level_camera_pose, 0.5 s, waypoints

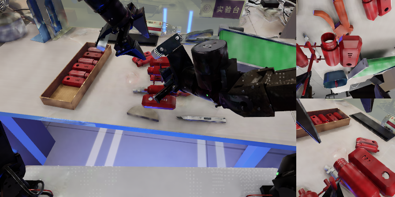R 32 337 414, -54 37 76, 75 -21 63, 4. L -18 291 472, 56 82 8, 17 -21 96, 81. Camera 491, -2 73 69, 100 2 0
R508584354446537576575479563004 L496573368556582508517479596081

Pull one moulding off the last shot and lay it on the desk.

R506580353442532575574482564000 L495573369555583510515479597082
